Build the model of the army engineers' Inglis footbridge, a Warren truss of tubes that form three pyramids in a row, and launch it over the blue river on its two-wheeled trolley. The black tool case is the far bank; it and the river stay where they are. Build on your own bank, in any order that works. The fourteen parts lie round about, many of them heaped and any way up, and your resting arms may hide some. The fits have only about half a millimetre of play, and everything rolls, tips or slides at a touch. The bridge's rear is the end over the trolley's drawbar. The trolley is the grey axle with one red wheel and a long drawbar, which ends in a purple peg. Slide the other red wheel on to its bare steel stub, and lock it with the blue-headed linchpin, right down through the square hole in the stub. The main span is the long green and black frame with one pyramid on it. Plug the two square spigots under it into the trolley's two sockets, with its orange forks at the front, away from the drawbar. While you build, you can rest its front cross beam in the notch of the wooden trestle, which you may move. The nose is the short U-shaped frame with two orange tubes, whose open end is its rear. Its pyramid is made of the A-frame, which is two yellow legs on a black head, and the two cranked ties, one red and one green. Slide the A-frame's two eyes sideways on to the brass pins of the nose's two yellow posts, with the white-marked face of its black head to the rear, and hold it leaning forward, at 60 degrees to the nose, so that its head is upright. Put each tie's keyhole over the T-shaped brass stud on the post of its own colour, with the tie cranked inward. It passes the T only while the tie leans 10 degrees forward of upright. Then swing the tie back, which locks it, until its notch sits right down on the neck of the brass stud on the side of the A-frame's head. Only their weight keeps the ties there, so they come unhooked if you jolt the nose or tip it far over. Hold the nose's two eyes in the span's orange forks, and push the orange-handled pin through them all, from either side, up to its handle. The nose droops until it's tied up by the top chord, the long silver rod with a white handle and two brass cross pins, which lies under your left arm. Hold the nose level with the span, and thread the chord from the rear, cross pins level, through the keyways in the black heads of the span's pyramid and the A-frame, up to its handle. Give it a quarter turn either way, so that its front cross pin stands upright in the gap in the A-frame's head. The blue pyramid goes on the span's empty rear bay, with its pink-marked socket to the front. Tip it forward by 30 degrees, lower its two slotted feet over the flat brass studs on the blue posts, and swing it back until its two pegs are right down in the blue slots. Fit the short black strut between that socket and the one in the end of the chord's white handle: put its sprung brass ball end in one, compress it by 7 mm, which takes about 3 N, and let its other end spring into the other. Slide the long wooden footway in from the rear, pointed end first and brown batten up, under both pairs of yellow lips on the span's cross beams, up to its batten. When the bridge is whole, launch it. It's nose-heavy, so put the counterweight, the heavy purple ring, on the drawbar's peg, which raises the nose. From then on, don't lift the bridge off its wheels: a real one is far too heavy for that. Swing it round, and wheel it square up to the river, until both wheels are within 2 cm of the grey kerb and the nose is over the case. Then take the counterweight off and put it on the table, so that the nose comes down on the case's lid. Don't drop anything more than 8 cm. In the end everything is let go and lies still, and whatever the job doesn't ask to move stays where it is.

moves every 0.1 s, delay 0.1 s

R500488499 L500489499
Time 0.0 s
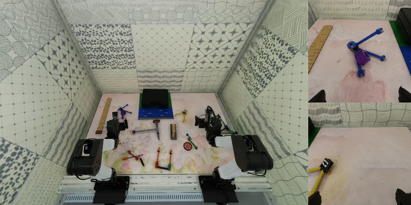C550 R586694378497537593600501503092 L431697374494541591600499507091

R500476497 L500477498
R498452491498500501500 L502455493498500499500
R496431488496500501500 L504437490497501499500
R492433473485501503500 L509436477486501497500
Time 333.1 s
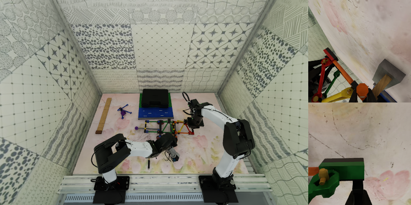C550 R565702357500600503600500496010 L534701336565557551432573504012

R498500499 L498499514
R498500499 L498498513
R498500499 L498498515
R498500498 L500500500500500500490
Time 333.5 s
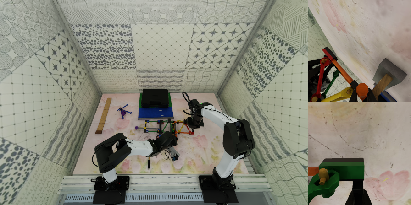C550 R565702357500600503600500495010 L534701337565557550432573505012

R498500498 L500500500
R498500498
R498500498
R498500498 L501501499500498500490
R498500498 L502501498500497501490
R498500498 L500502501500496501490
R498500498 L499503504500496501490
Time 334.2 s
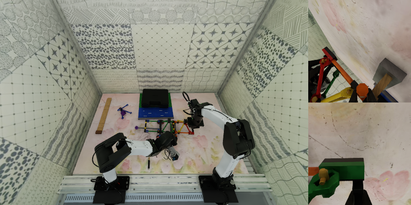C550 R565702357500600503600500495010 L534701337564557551432573505012

R498500498 L497503506499496502490
R498500498 L496504508499496502490
R498500498 L497505509499497502490
R499500498 L499507510499498503490
R498500498 L499504511499498502490
R498500498 L500500500500500500490
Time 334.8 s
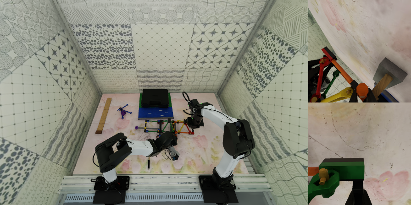C550 R566702357501600504600500495010 L534701338564557551431572505012

R498501497 L500500500
R499501497
R499501497
R499500497 L499500501499498501490
R499500497 L497500503499496501490
R499501497 L497502505499496502490
R499500497 L497505506499497503490
R499501498 L498502508499498502490
R499500498 L499500510
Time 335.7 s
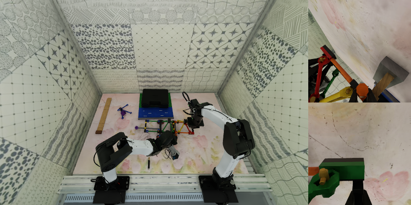C550 R565702357501600504600500496010 L534701339564557552431573505012

R499500498 L500498509499499501490
R499500498 L499499508
R499500498 L499499505
R499500498 L500499505
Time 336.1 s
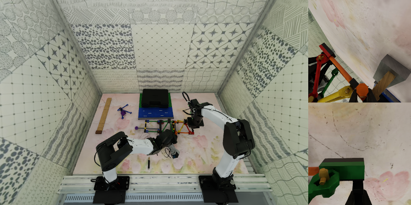C550 R565702357500600503600500496009 L534701340564557552431573505012

L500499504
L500499504
L500499504
L500499504
L500499504
L500499506
L499499507
L500499508
L500499508
L500499508
